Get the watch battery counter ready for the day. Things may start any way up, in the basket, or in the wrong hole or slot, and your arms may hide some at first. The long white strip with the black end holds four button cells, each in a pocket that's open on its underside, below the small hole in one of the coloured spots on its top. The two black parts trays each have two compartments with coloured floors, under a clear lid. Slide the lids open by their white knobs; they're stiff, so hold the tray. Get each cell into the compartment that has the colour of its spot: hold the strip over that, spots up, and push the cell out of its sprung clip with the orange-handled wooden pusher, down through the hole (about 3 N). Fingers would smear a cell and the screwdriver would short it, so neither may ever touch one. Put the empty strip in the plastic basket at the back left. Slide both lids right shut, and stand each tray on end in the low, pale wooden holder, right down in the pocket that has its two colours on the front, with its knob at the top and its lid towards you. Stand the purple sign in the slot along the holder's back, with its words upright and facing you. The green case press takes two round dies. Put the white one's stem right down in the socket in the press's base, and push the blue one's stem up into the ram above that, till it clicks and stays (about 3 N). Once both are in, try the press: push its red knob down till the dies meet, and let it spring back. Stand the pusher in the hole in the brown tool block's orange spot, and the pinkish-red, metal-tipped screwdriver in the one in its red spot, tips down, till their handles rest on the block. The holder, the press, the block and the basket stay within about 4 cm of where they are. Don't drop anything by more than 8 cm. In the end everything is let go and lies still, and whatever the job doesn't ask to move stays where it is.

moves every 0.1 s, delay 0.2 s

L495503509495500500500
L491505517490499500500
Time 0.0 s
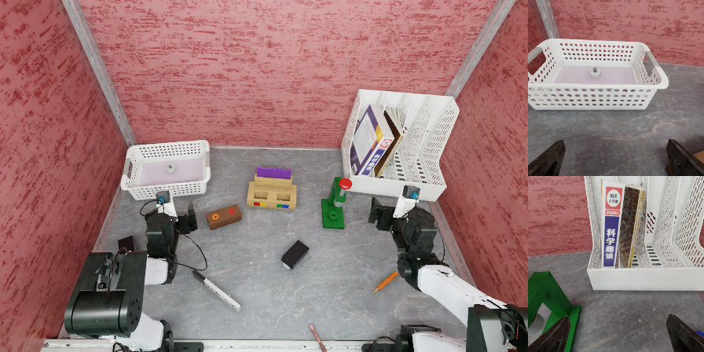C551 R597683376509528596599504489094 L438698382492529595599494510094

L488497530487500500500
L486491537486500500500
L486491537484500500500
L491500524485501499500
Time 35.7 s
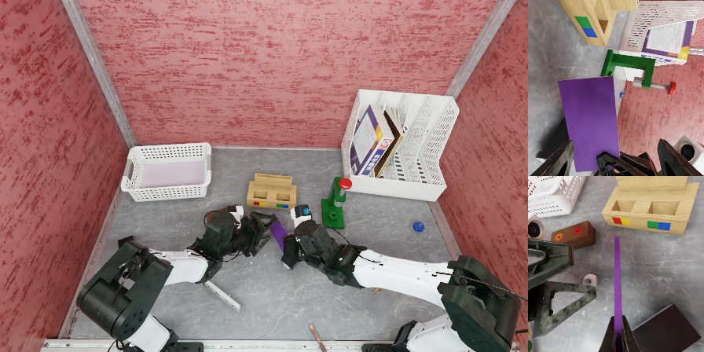C551 R519700353457565563590531529006 L511694361580533551524406524077

R503494509504506501495 L500514493497501501500
R503494509504506501495 L500514493497501501500
R503494509504506501495 L501513493497501501500
R503494509504506501495 L501513494497501501500
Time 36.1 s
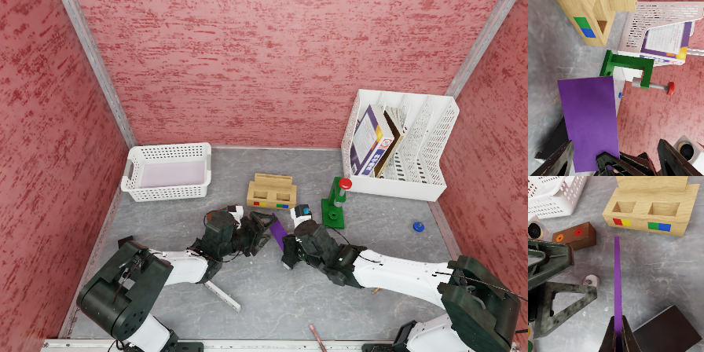C551 R519700353457565563590531529006 L511694361580532551523406523077

R503494509504506501496 L500513494497501501500
R502494508504505501495 L500514493496501501500
R501494506503504501495 L500513493496500502500
R500495504502502501495 L500513494496500502500
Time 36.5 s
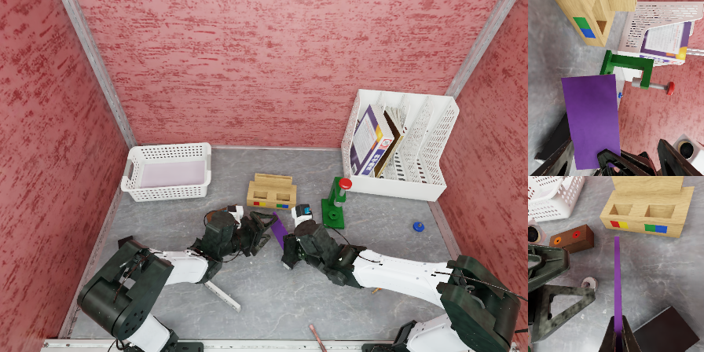C551 R520700354459564565591531527006 L511694361580532551523406523077

R499497502 L500513493496501501500
R498497501 L501513493496501501500
R499497501 L501513493496501501500
R499497501 L500513493496501502500
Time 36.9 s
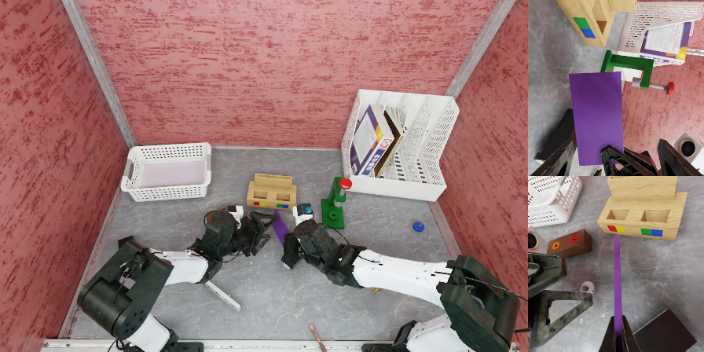C551 R520699355460563567592531526006 L511694361580532551523406523077

R499497501 L500513493497501502500
R499497501 L500513493497501502500
R499497501 L500513493497501502500
R499497501 L500513493497501502500
R499497501 L500513493497501501500
R499497501 L501512494497501501500
R499498501 L501508496
R499498501 L501504498
R499498501 L501503498
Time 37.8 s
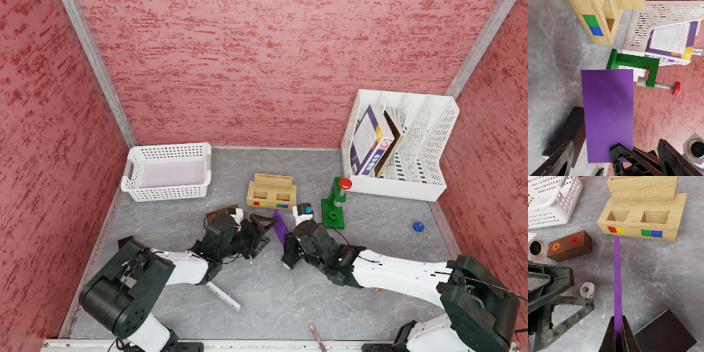C551 R520699355460563567592531526006 L511696360579534550524406525077

R499498501 L501503498
L501503498
R499498500 L501503498
L501503498
L500503499
L500501500
hold
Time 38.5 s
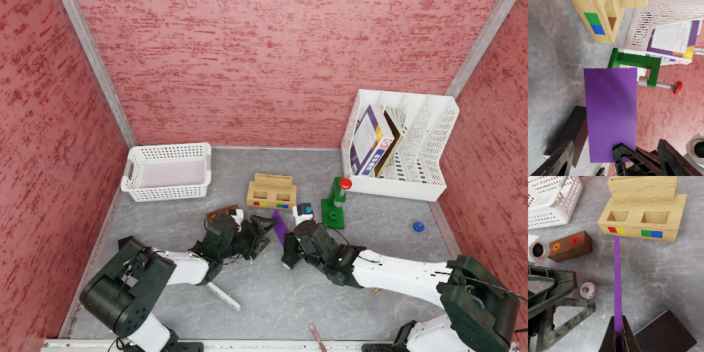C551 R520699355460562567592531526006 L511697360580534550524406525077

hold
L505502505
L510504509
L512503512
L513498513
L511493513503499498500
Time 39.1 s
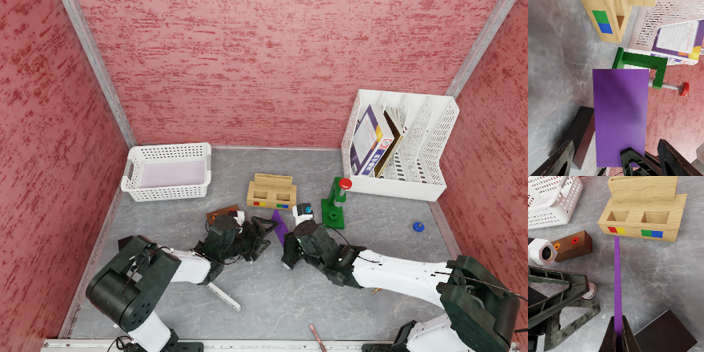C551 R520699355460562567592531526006 L512700360579537548526407528077

L510494511502499498500
L507494509
L507494509
L508495509
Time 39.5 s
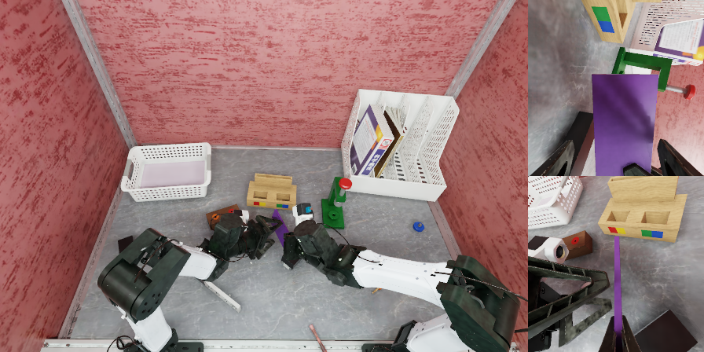C551 R520699355460562567592531526006 L515702362580537548526407528077

L510496509
L509496509
L506494508502499499500
L504493507503499499500
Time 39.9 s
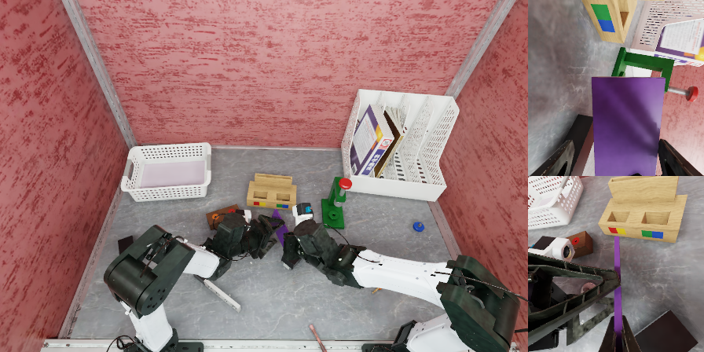C551 R520699355460562567591531526006 L517703363580537548526407528077

L503493506503499499500
L503493506
L503494505
L503494505
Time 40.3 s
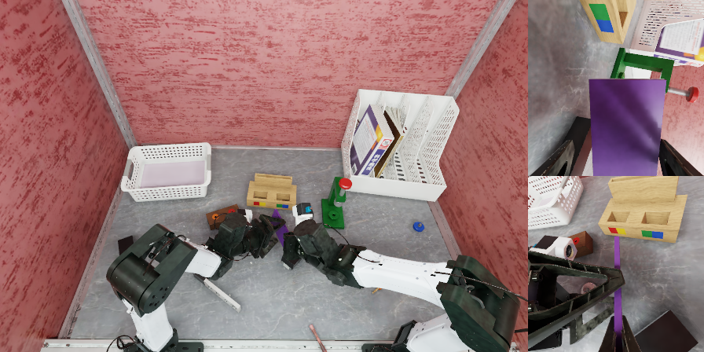C551 R520699355460562567591531526006 L518703363580536549525407527077

L503494505
L503494505
L502494505
L503494505
L502495505
L502496504
L502497504
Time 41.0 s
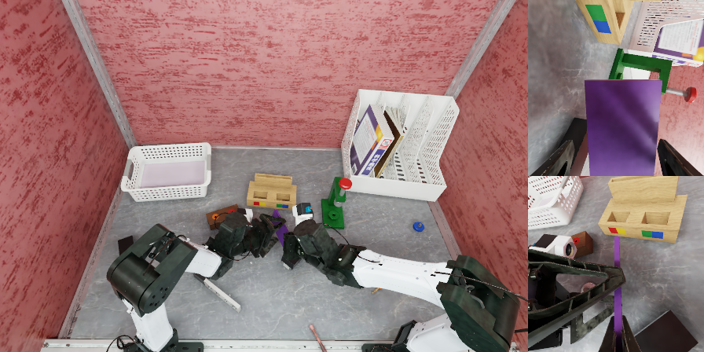C551 R520699355460562567591531526006 L518702364580535549525407527077

L501497504
L501496504
L502495503
L502495504
L501495504
L501495504
L501496503
L501496503
L501496503
L501496503
L501496503
L501496503
L501496503
L501497502
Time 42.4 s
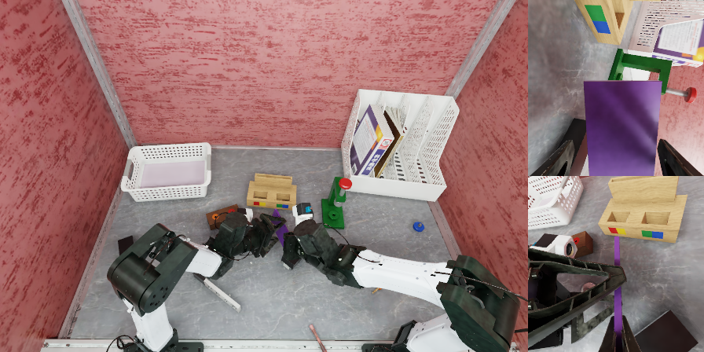C551 R520699355460562567591531526006 L518702364580535549525407527077

hold
hold
hold
hold
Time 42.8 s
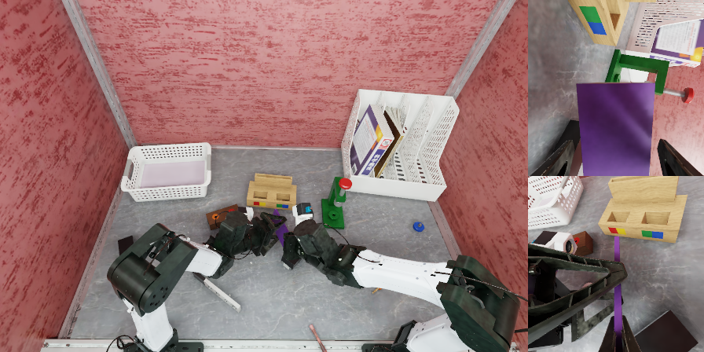C551 R520699355460562567591531526006 L518701364580535550524407526077

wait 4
L500500500500500500460
L500500500500500500460
L500500500500500500460
L500501500499500500460
L500501500499500500460
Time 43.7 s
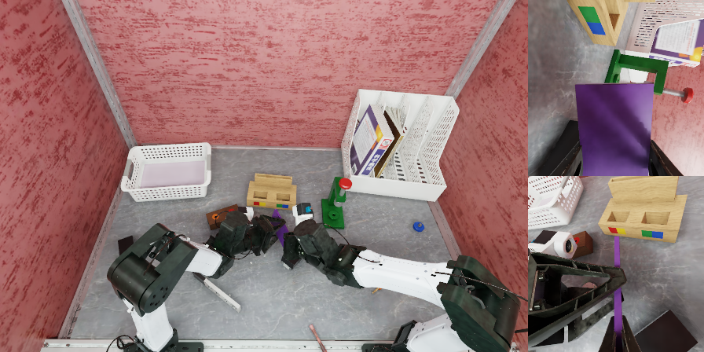C551 R520699355460562567591531526006 L519701364580534550524406526055

L500501500499500500460
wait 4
R500500501500500500518
R500500501500500500518
R500500501500500500514
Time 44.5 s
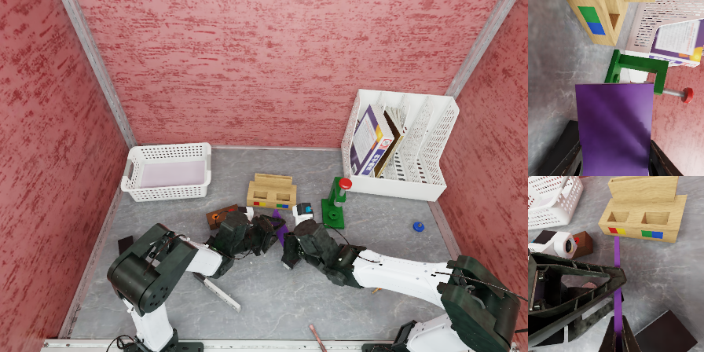C551 R520699355460562567591531526007 L519701364580534550524406526055

hold
hold
hold
R508494490
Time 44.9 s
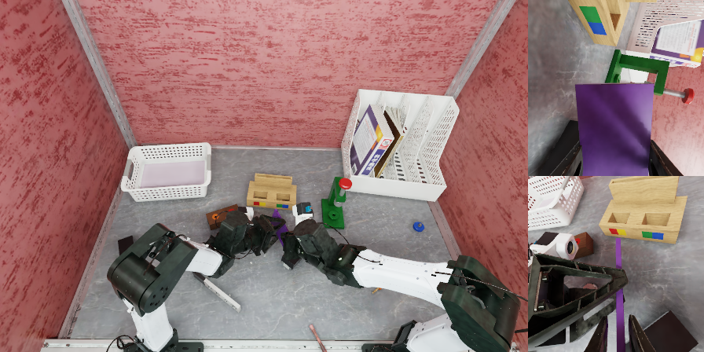C551 R520698355460562567591531526022 L519701365580535549524407526056

R515487480501500499500
R515484480505495495506 L492501495504505502490
R513491483509491489506 L486501491508511504490
R510506490511488483500 L481503494512518507490
R508515492512486479500 L478502499514522508490
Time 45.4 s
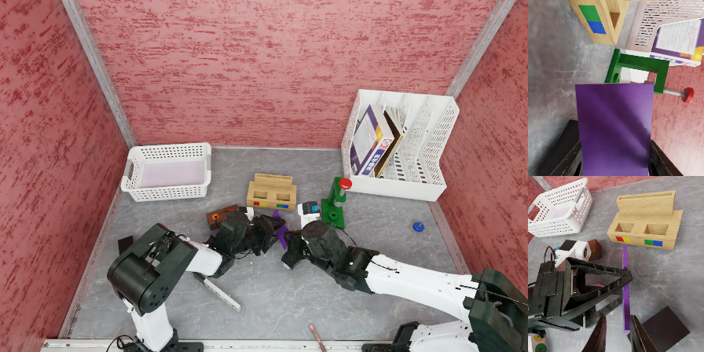C551 R521689352457557570590533529026 L518701364580535548525407525056

R507515493514484479500 L482500501516526508490
R505509495517483480500 L488499500517528508490
R504505495518483482500 L492501496516530509490
R504504496519483482500 L493506492515530509490
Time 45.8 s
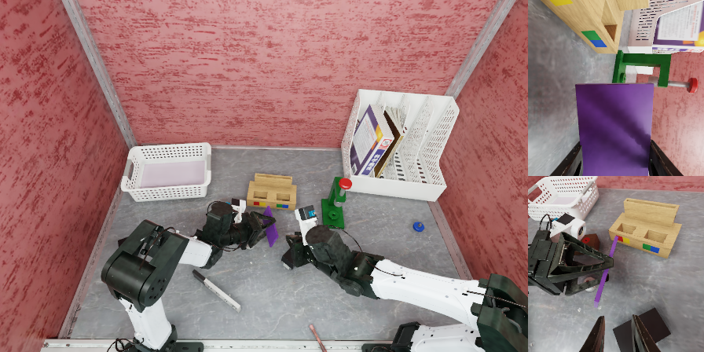C551 R523691350457556571589514543028 L510702368584535541534407510056

R503504496519483483500 L493507489514530509490
R503504496519482483500 L493507487514530509490
R502504496519482483500 L494507485513529509490
R502503496519481483500 L495506484513529509490
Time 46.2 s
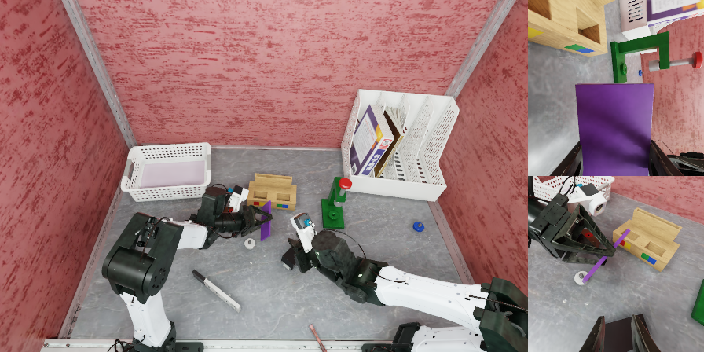C551 R525692349455551573582492556028 L508701370589538525542411485056

R501503496518481483500 L495506483512529508490
R502504496518481483500 L495506482511528508490
R501504495518481484500 L495506481510528508490
R501506494518481484500 L496505479509527508490
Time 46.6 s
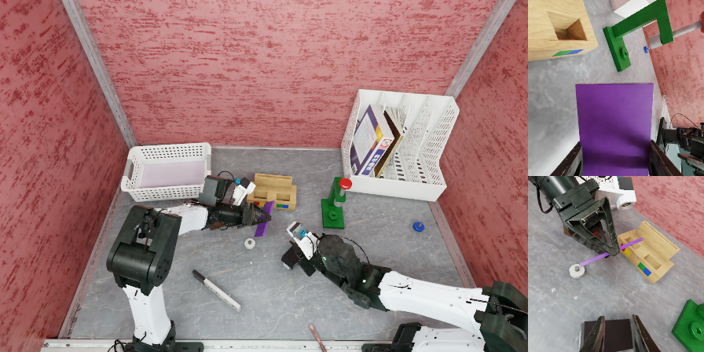C551 R526692349451545574570469565028 L507701371589544510544420460056

R501505494518481484500 L497504478509527507490
R501505494518480484500 L498504477509527507490
R501504494518480484500 L499504478509527508490
R501505493518480484500 L499505479509526509490
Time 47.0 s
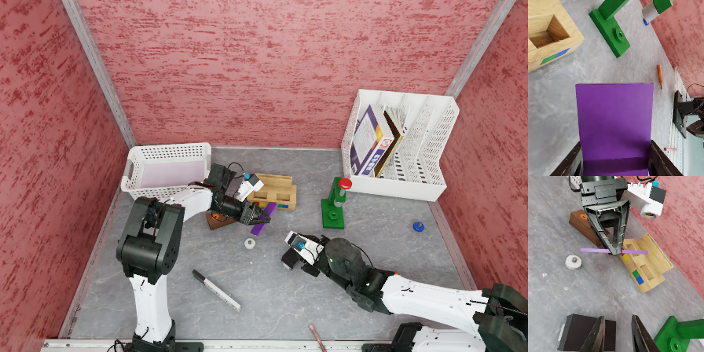C551 R527693348446541574553449567028 L507701371586552496539431439056

R500506492518480484500 L502505476509526509490
R500506491518480484500 L504505474508526509490
R501507491518480483500 L505505474508526509490
R501506491518479484500 L505505475508526509490
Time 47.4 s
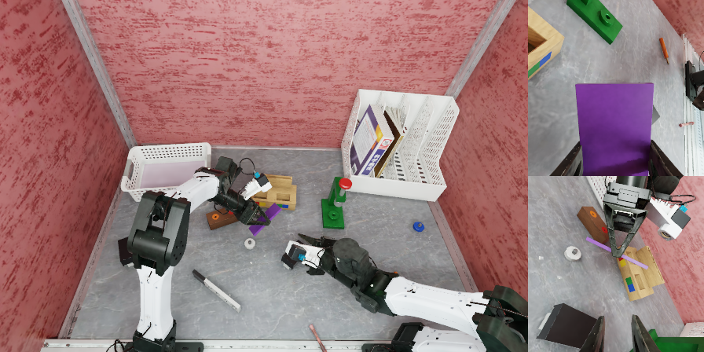C551 R528693348441537571534431564028 L508701369579560485528445421055

R501507491518479484500 L506505473508525510490
R501508490518479483500 L507505472508525510490
R500509488517479483500 L509504470508524510490
R500509488516480485500 L510504472507523509490
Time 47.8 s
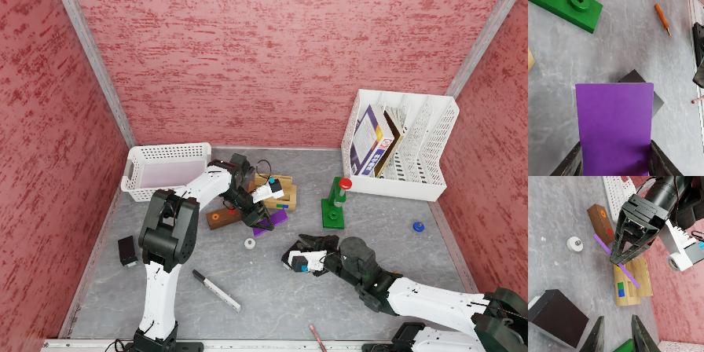C551 R530693348436535568512417554028 L511701366568569477511459410055

R500510489512484488500 L506504475504518508490
R501510490509486490500 L504504479502514507490
R501509491507488492500 L502503481500510506490
R502509493506490493500 L502502482499509505490
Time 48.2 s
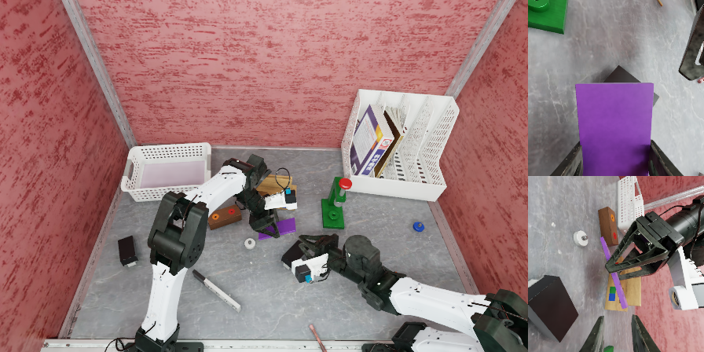C551 R530693348431534564494409542028 L516702360558577473495471404055

R501509493504491494500 L503501483499508504490
R501510493503491494500 L504501483499508504490
R502510493503492494500 L504501484498507504490
R502510493503492494500 L504500484498507504490
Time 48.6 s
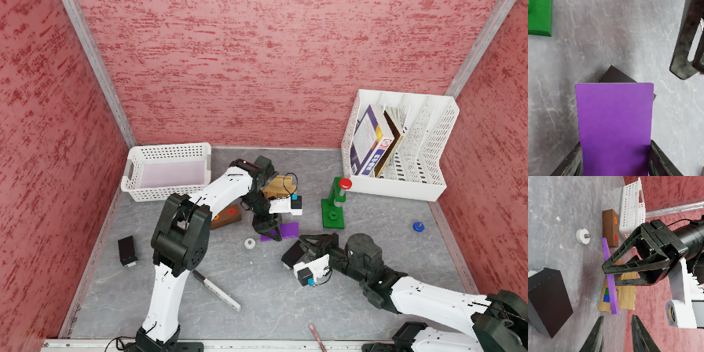C551 R531693348429534562486407535028 L518702358553581473488475404055

R501510493501493495500 L501501485497506503490
R501510493500494496500 L498502486496504502490
R500510493499495497500 L496502488495503502490
R500510493498496498500 L496502488495502502490
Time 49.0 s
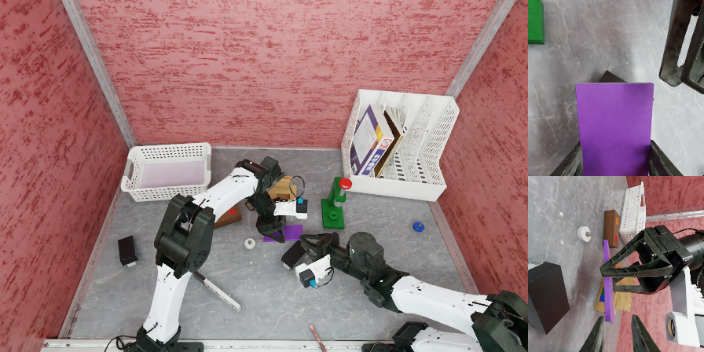C551 R532693348428534561481406530028 L520702357550583473484479404055

R500510493497496498500 L496502488494502502490
R500510493497496498500 L497502488494501502490
R500510493497497498500 L497501488494501502490
R500509494498497499500 L497501488494501502490
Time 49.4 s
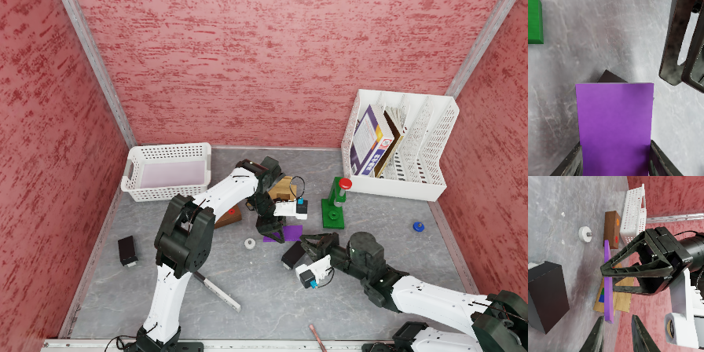C551 R532693348427534560480406529028 L520702357549583473483479404055

R500509494498497499500 L497501488494501501490
R500509494498497499500 L497501488494501501490
R500509494498497499500 L497501488494501501490
R500509494498497499500 L497501488494501501490
R501509494498497499500 L497501488494501501490
R501508496498498499500 L497501489495501501490
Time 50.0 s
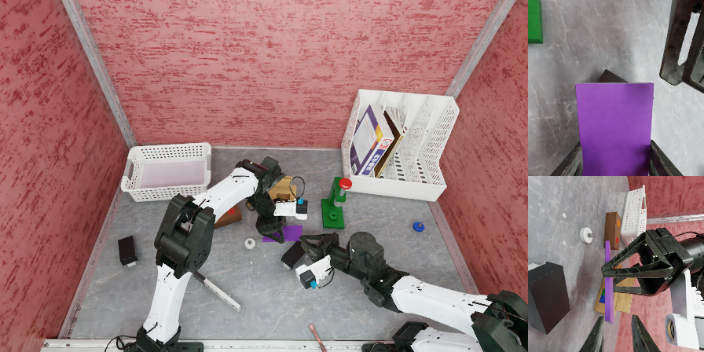C551 R531693347427534559480406529028 L520702357549583473483479404055

R501506497 L498501491496501501490
R500505498 L500501493497501500490
R501505498 L500501494497501500490
R501505499 L501501495
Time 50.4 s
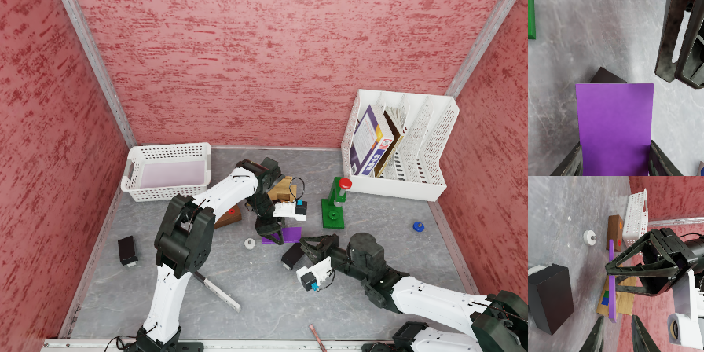C551 R531694347426535558479407529028 L519702355548583471483476404055

R501505499 L501501495
R501505499 L501501496
R501505499 L502500496
R501505499 L502500496
